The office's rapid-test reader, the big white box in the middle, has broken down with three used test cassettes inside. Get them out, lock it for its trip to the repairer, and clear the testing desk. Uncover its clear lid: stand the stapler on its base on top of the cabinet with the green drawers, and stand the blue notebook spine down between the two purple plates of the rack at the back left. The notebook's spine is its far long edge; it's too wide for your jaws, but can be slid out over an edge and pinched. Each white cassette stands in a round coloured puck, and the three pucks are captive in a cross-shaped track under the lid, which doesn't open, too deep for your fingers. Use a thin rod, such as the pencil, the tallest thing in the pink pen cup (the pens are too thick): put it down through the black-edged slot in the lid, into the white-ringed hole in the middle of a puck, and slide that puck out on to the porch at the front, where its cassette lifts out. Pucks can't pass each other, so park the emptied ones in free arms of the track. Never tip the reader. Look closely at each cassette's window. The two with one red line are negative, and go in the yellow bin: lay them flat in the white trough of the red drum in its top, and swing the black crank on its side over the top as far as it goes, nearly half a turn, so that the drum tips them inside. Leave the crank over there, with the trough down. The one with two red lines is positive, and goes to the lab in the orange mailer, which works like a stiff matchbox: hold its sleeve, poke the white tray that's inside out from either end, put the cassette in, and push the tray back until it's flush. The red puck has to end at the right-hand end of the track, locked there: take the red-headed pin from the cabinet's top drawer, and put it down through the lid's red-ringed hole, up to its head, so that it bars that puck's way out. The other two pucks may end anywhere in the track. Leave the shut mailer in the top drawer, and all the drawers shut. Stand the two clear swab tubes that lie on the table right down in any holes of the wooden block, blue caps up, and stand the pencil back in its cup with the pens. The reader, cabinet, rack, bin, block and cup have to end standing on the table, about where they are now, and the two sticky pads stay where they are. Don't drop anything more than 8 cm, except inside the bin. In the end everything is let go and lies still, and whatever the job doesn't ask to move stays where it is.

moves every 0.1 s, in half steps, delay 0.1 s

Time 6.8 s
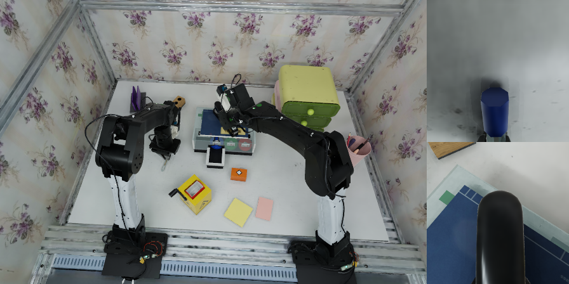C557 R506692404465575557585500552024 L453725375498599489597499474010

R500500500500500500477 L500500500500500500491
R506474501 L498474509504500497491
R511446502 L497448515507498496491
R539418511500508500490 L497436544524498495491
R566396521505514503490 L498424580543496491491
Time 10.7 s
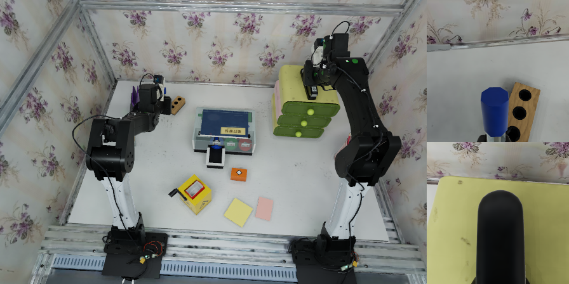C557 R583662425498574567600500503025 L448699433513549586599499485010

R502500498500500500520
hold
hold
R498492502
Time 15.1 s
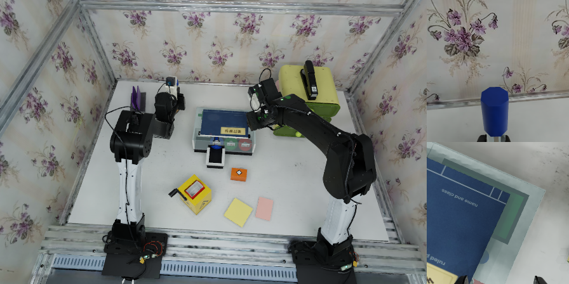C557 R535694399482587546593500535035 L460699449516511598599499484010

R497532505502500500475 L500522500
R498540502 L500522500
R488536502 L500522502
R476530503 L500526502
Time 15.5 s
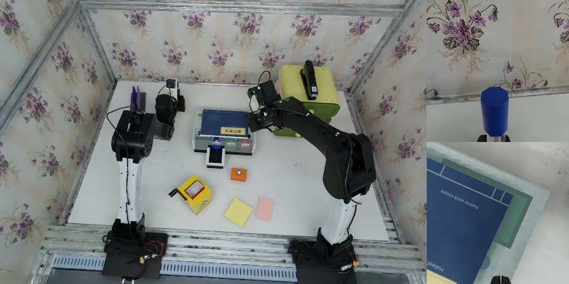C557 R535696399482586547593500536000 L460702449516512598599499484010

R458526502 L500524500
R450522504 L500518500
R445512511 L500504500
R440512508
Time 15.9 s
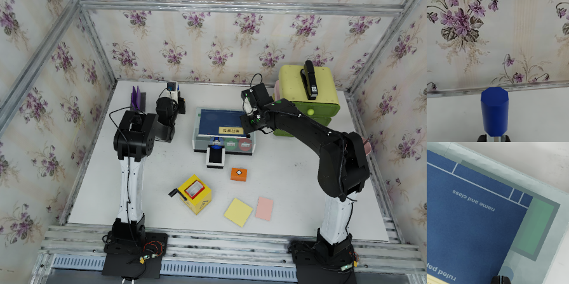C557 R528698399481586547593500537000 L460706449516512598599499484010

R460514502 L498496502
R467518498494504499500
R473520497493504497500 L500496502
R471522500493504497500
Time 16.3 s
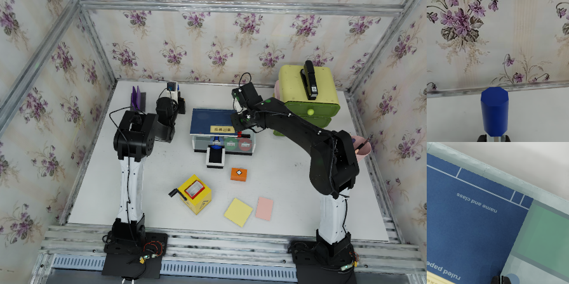C557 R520697401480585548593501537000 L460706449516512598599499484010

R477522497493504497500
R482524493493504497500
R491524494493504495500
R491524496493504495500
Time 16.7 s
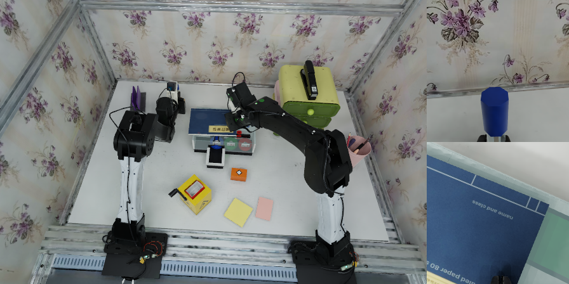C557 R516697401479585549593502537000 L460706449516512598599499484010

R487524496493504495500
R487524496493504493500
R489524496493504493500
R495524495494504493500
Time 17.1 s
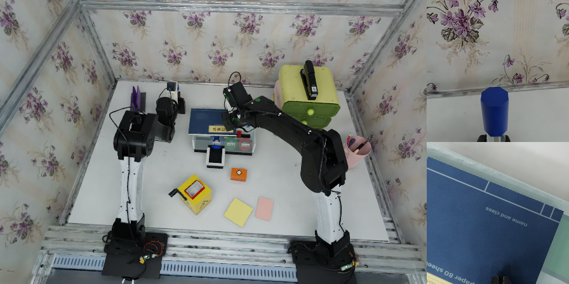C557 R512697401478585548593502537000 L460706449516512598599499484010

R503524495494504493500
R507524494494504493500
R509524496494504493500
R509524496494504493500
R509524496494504493500
R509524496494504493500
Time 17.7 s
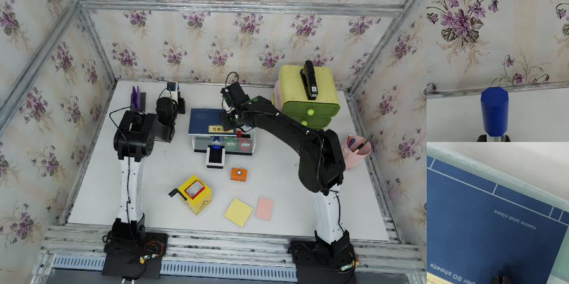C557 R511697401479585549593502537000 L460706449516512598599499484010

R509524496493502495500
R509524496493502495500
R509522496495500495500
R507522494495500495500
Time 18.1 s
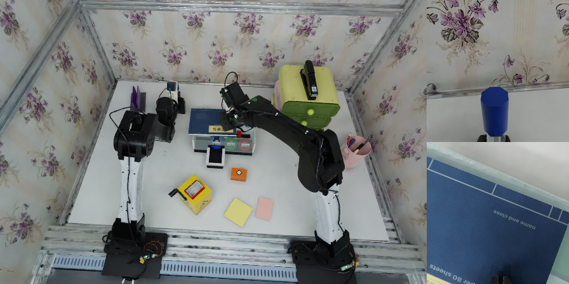C557 R511697401480585549593501536000 L460706449516512598599499484010

R507522496495500495500
R507522494495500495500
R507520494495500497500
R507520494495500497500
R507522494495500497500
R505522493495500497500
R505522493495500497500
R505522493495500497500
R505520495495500497500
R505522495495500497500 L500500498500500502517
R505522495495500497500 L500500498500500502517
R505520495495500497500 L500500500500500500514
R505522493495500497500
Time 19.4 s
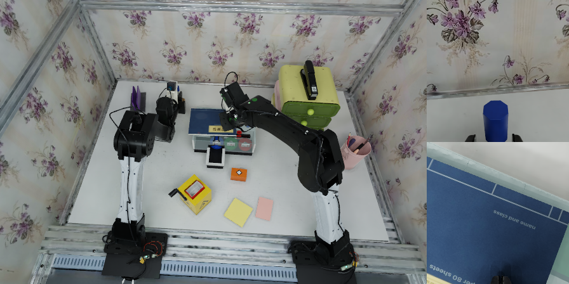C557 R511697401480585549593501536000 L460705449516512598599499484025

R505522493495500497500
R505520493495500497500
R524500497495500495500 L494492471
R543478500495502495500 L490484443
R570476502495500495500 L486478419
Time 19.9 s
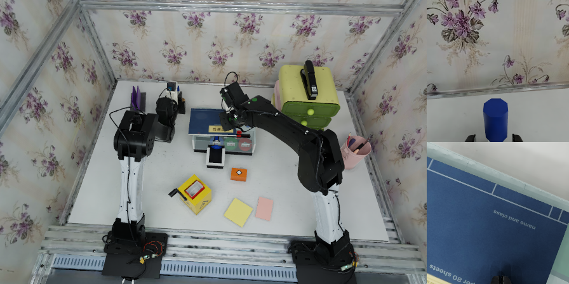C557 R511697401480585548593501536000 L459707447516513598599499484025

R595474503 L485448417
R588472501 L490428443512500500500
R560486494 L494434471514500499500
R522496489 L496454489510500498500
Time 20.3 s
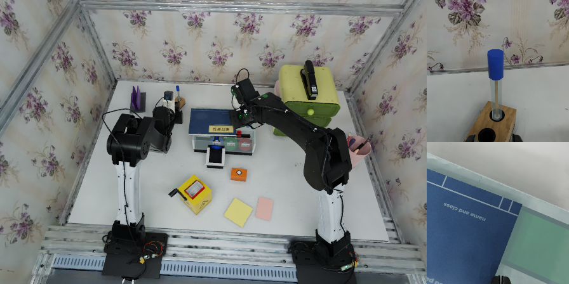C557 R522698403483588545594501533000 L458706436516515598599499484025

R494486493509492504500 L496476493
R493492493507492503500 L496482493
R480496494507492503500 L498482492
R468498494504492501500 L498482492
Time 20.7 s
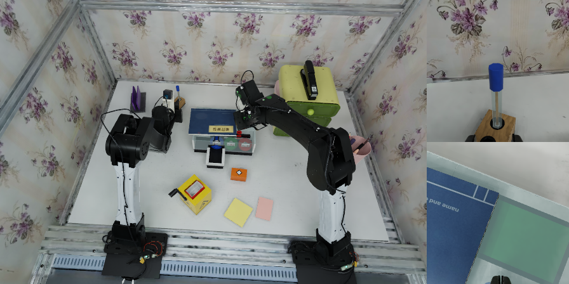C557 R525699403484588546595500532000 L458704435516513598599499484025

R454498495505492503500 L498480492
R446498495503492504500 L499480496
R442500495501492506500 L500488498
R454500495499494506500
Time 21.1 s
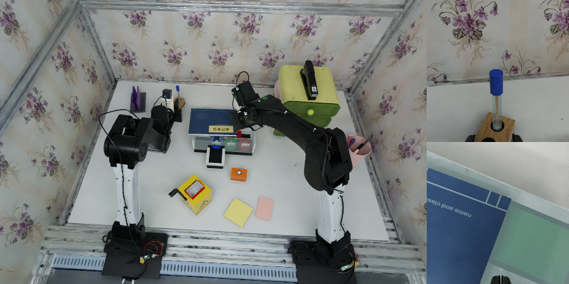C557 R521699403486587548594497533000 L458701435516512598599499484025

R462500491497496507500 L500506498
R464502491497496507500 L500506500
R459502490497494507500
R457502488498492509500
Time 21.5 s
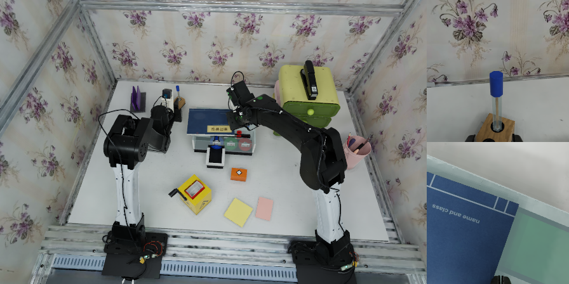C557 R519699404487586549595496532000 L458701434516512598599499484025

R457502488496492509500
R456504486496492509500
R458504486496492509500
R464504485496492509500
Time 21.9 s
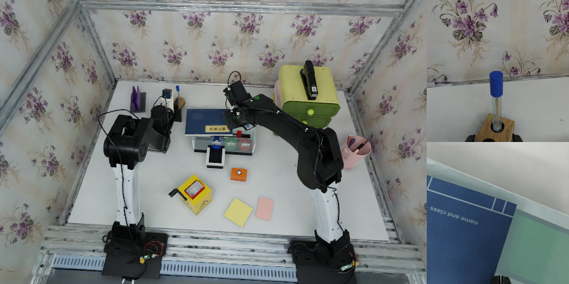C557 R517699405487586549595496532000 L458701434516512598599499484026

R468504484495492507500
R468504484495490507500
R468504484495490507500
R468504484496490509500
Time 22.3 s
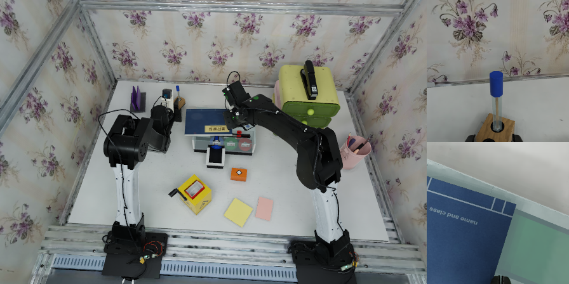C557 R516699405487586550595496532000 L458701434516512598599499484026

R470504484496492509500
R473504485495492507500
R481504487495494505500
R488504490495496503500
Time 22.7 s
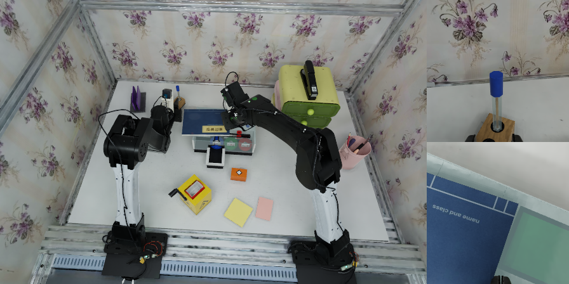C557 R514699404485586549594498533000 L458701434516512598599499484026

R493504493496496503500
R494504493
R496504493
R496504493
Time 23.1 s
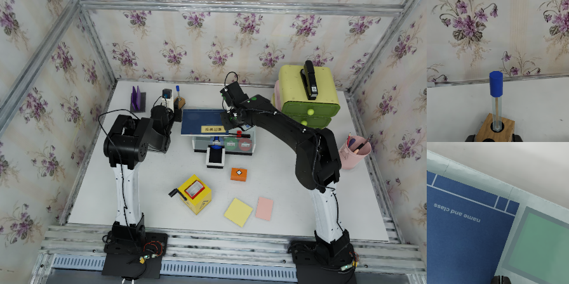C557 R513699404484586549594499534000 L458701434516512598599499484026

R496504493
R497504495
R497504495
R499504494
R499504494
R499504494
R499504494
R499504494
R516482489 L487496486504506507515
R533458481498500500500 L474492475507512515515
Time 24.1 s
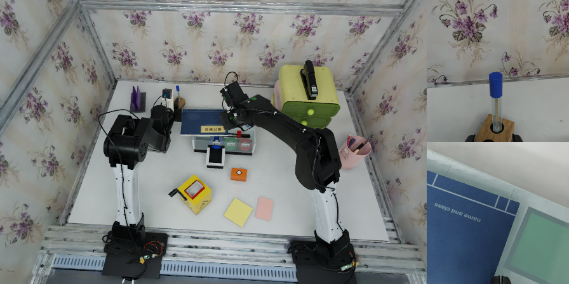C557 R513699404483586548594499534000 L458701434517511598599499483029

R565444467500506500500 L471486459511522526508
R598430452504512499500 L465476450517528533500
R639422450511522496500 L480454451526534538500
R661416459522530496500 L494436452532538538500
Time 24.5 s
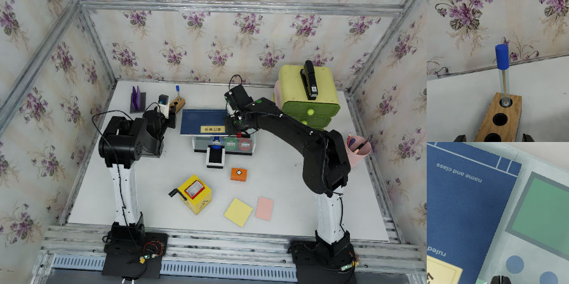C557 R517699395481589542593503536000 L453705429524515596596509474040

R669408476530536498500 L505432454535542540500
R665400487539538500500 L509440453533542542500
R662396492545538499500 L509448451531542543500
R660394496549538498500 L510454451531542543500
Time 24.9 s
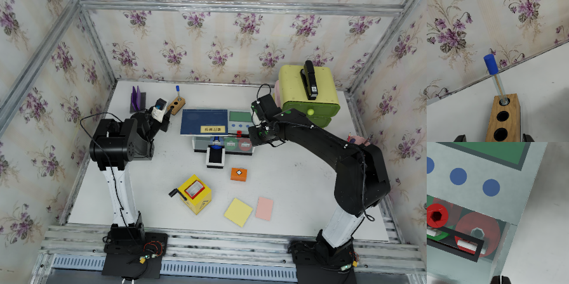C557 R540698382487590541597502526000 L451701424540509591587528459040

R662392496550538496500 L512460449531542543500
R662394496550538494500 L512464449529540543500
R663398489547538492500 L514470446529538541500
R664402485545538491500 L516476446529538541500
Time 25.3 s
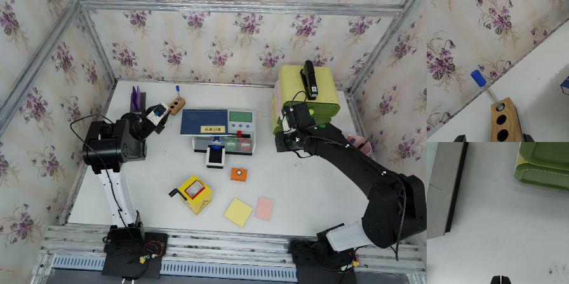C557 R561693375492586550599503511000 L452697418555507583571549449040

R665406479545536489500 L515484444530536539500
R664410473542534487500 L515490442530536539500
R661414468540532488500 L515494442534534538500
R658414466538530486500 L517492442536532536500
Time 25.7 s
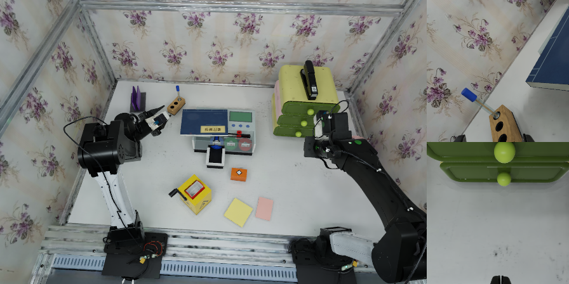C557 R584687368502581559600502493000 L453697412567507574551568447040

R655418460536528485500 L519494441540530535500
R652420455533526483500 L519494441543530532500
R636426456531522482500 L517492443547528531500
R622430459527518480500 L518496445549526529500
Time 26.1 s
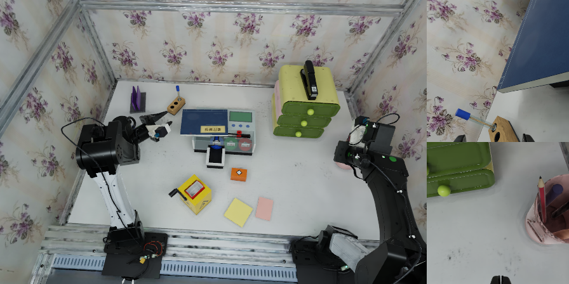C557 R607682361512575565597505477000 L455698405576506564532583454040

R592436469525512481500 L518504445548526527500
R573438475520510480500 L518512445546526525500
R548440486518506478500 L518520445544524526500
R537442492518506478500 L517520443544524524500
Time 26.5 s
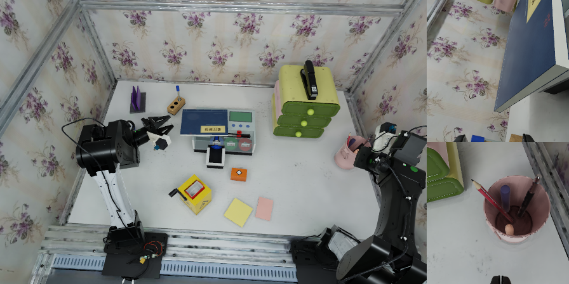C557 R619681356515573567595508471000 L458697399584502555516595473040

R531442494516506478500 L516518448539522523500
R531444494516508476500 L513518453535520520500
R533444493514510477500 L509516462528514517500
R535444493514512477500 L504516469521512512500
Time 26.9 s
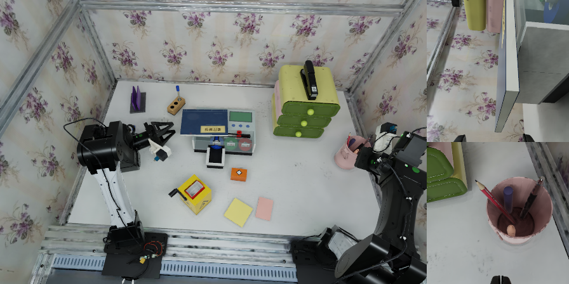C557 R619680356513572569596508474000 L461699393589500545503600493040

R534448495514512479500 L502516477509506506500
R528456498511510482500 L499514484
R521468504507506486500 L498512488
R513482504505504493500 L498512488
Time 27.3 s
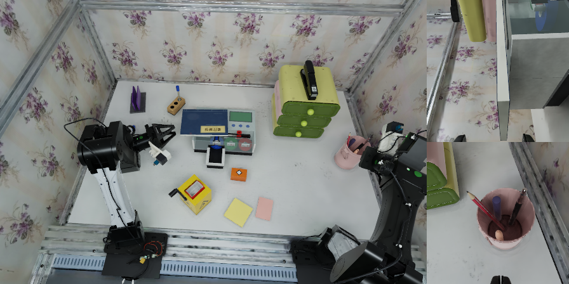C557 R622675355520567571596502471000 L461699391591500542499600502040

R507494503 L498512488494500499500
L496512493494500499500
L497506496
L498506498
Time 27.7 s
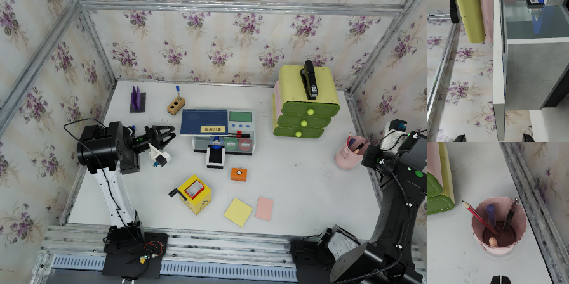C557 R623673355523565572595500469000 L461700390591501541499600501040

L500504498
hold
hold
hold
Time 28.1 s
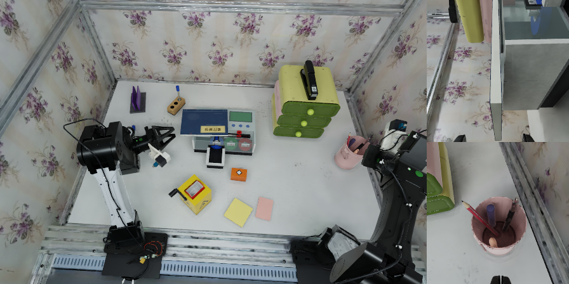C557 R623673355523565572595500469000 L461701389591501541499600500040

hold
hold
R491516524489502494528 L520498508
R482528551477504488528 L538498517
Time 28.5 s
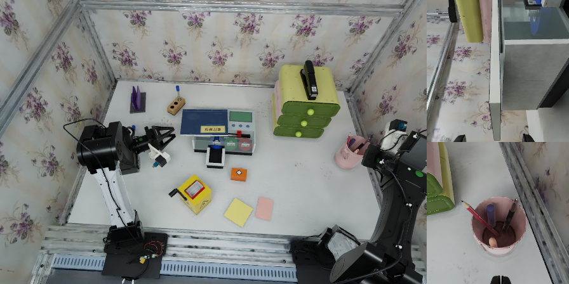C557 R623673355523566572595500469004 L461701389591501542499600499040

R482528555475504487519 L541498520
R491524557474512481500 L549498529
R501524555473518477500 L548496537
R502514549480516480500 L540496535
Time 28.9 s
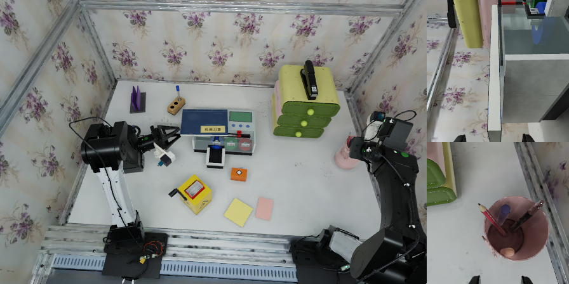C557 R618679365525574562596490473027 L467701390592501539499600499040

R500522551475516478500 L542496536
R502524549473518477500 L542498536
R499522545473516479500 L540498535
R507530525481514486500 L528498527
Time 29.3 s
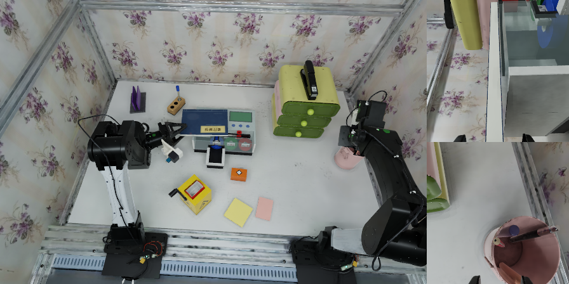C557 R616683376535578552593477472027 L473701394592502539498600500040

R525534503488514492500 L512498520
R524526495493510495500 L505498515
R523530502493508497500 L505498513
R517534505493504497500 L504498511
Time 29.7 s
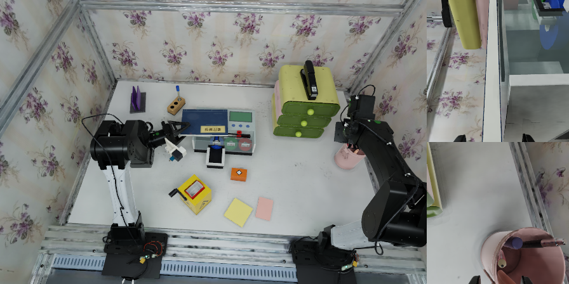C557 R618685379540578548591472470027 L475701395591502540498600499040

R516538507493504497500 L506496509
R511532502495502497500 L505496505
R508532500 L503496504
R510532498493500497500
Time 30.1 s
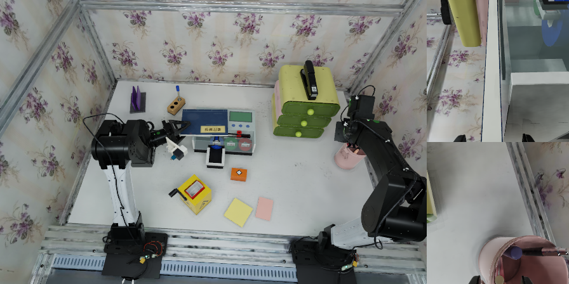C557 R619688381541578547591472469027 L476701397591502542499600499040

R512534500494502499500
R510536500492500500500
R508538500492500500500
R504534497492498500500
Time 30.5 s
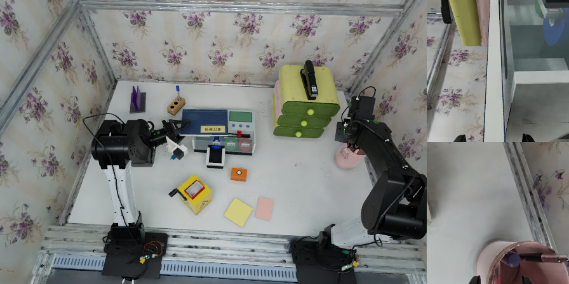C557 R621689382542578547590472467027 L476701397591502542499600499040

R501530496492498500500
R498526492492498500500
R498526492492498500500
R498526492492500500500
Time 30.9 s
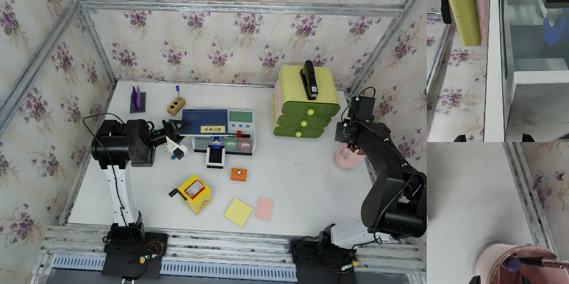C557 R622690383542577548590471467027 L476701397591502542499600499040

R498526490492500500500
R498522492492500502500
R499512494
R499504496
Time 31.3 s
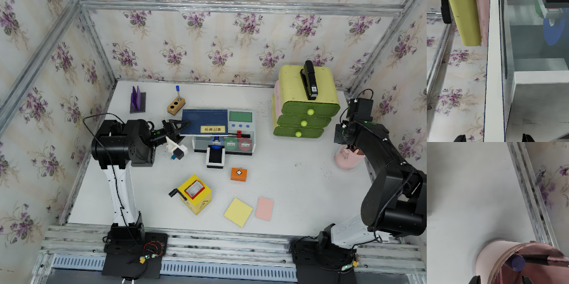C557 R622693382541579546590471468027 L476701397591502542499600499040

hold
hold
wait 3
R500502498498500500472 L500500500502502500460
R500500498498500500472 L500500500502502500460
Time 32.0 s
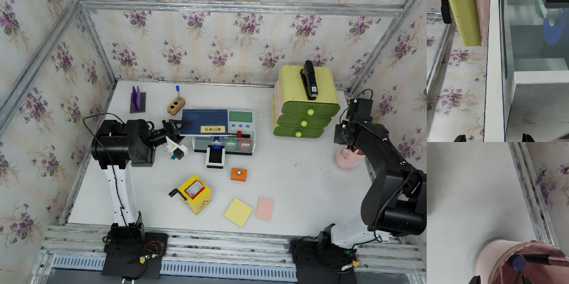C557 R622693382541579545590471469019 L476701397591502542499600499029

R500500500500500500490 L500500500500500500482
R500500500500500500495 L500500498500500500492
R500500500500500500495 L500500498500500500492
R500500500500500500495 L500500498500500500492
R500470500 L498470500498498498492
R500442500 L496440501497496496492
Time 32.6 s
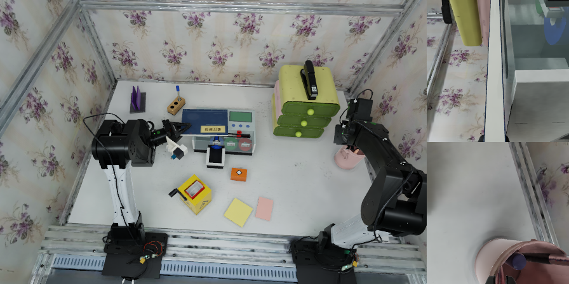C557 R621693381541579545590471469006 L476701397591501542499600499009

R498396500 L489404508489486486492
R497358505 L482374512483478477492
R496348499 L477366517478470470492
R496358489 L473374520473468467492
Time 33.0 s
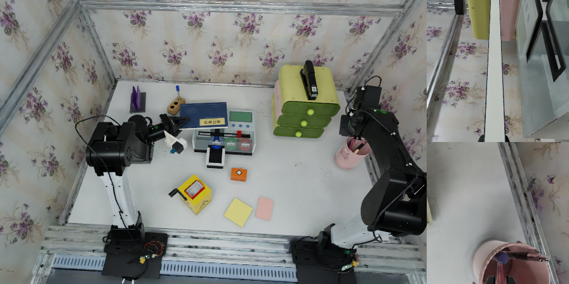C557 R622679383541579546590471468006 L475689398589499547505600494009

R479398478494494501495 L472384522468466464492
R464434475491488504495 L470388522466464462492
R442478473489478508495 L472388522465464460492
R426494476494470509495 L472388522467464460492
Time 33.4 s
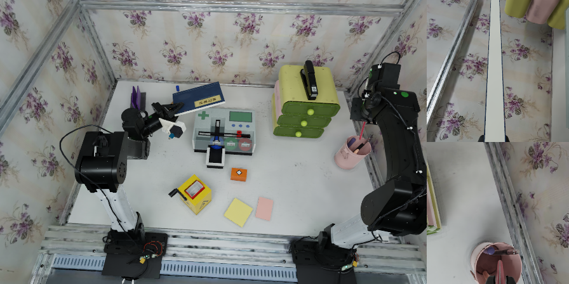C557 R620661382541578548591471470006 L471673401579493561522596482009

R414494479500466512495 L470386524470464461492
R410488477507464513495 L467382527472462461492
R396484478511458516495 L459382531474462460492
R383486479512454518495 L455388531474462462492
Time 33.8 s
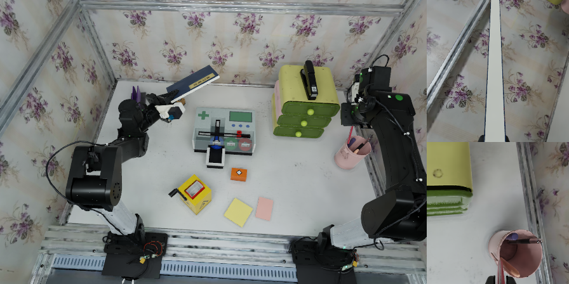C557 R608662379529581551596475485006 L468660405567493574541586471009

R373488479512448520495 L446404535474460462492
R368486482512448520495 L438416539474460462492
R368484484515448522495 L431428542476462462492
R368482484515446522495 L425432544478462462492
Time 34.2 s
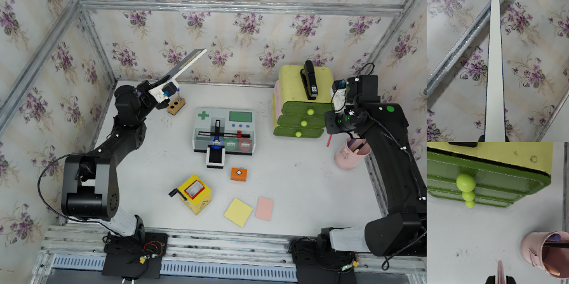C557 R590662374510582557598482508006 L461651412551497586560573467009

R368482484517446523495 L422440546480462461492
R368480484517446523495 L413454552480462461492
R368478484517448523495 L413478556478462462492
R368476484517448523495 L417496555476462462492
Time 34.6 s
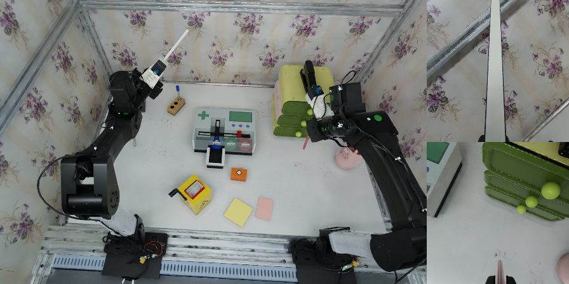C557 R571663370488580558594490533006 L451646420535503594577557469009

R381476485517452523495 L426510548478462464492
R391474485517456521495 L431510542480462463492
R414472491514466520495 L436516537483462465492
R431470493514472518495 L440520537485462464492
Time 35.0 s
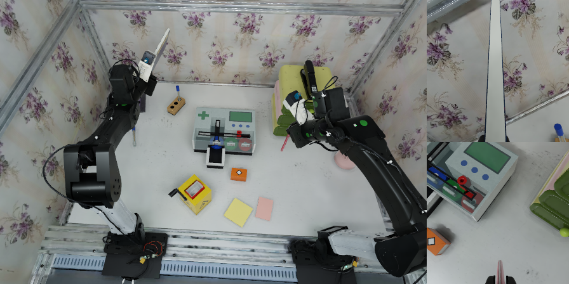C557 R554663367469578555585496553006 L441654428519517597589538476009

R454474497513482514495 L448528533487462464492
R469478500511488512495 L451536530487462466492
R480480500510492510495 L453538530487462466492
R484478501510494510495 L455536531489462466492
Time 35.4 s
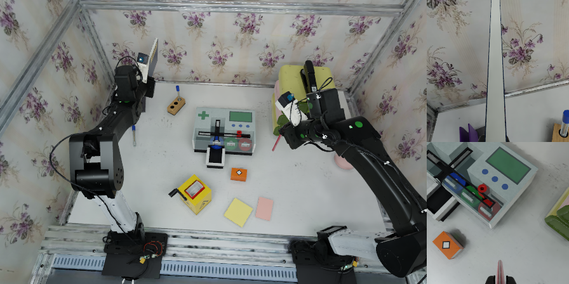C557 R549663366463576554581497559006 L435668433505532595597520488009

R484478501510494508495 L457524529494464469492
R484476499508494509495 L457516527496466472492
R487478498507494507495 L464498524500472478492
R490484500505496505495 L470484522505478483492
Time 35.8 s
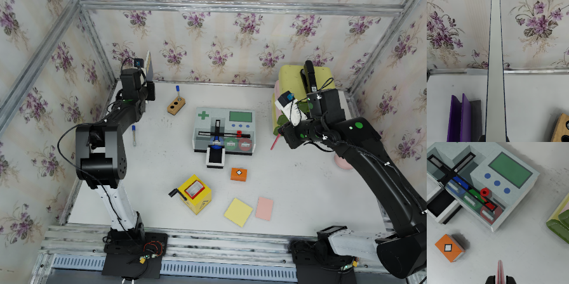C557 R548661366461574555580498560006 L430681436496544590600505502009

R494488501 L475468517510484490492
R496494501 L480458514513490495492
L482452514516492497492
L485450515516494499492
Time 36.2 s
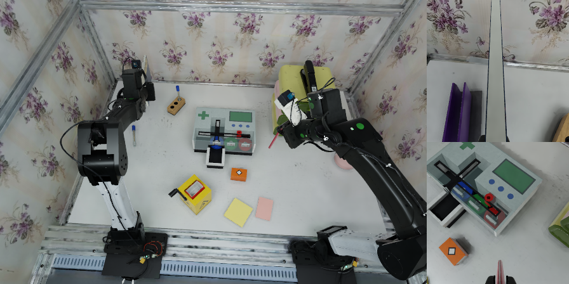C557 R547660366459572556579498561006 L429684437493548587600500508009

L485448515516494501492
L487448515516496501492
L489452515515496501492
L492462510513498502492
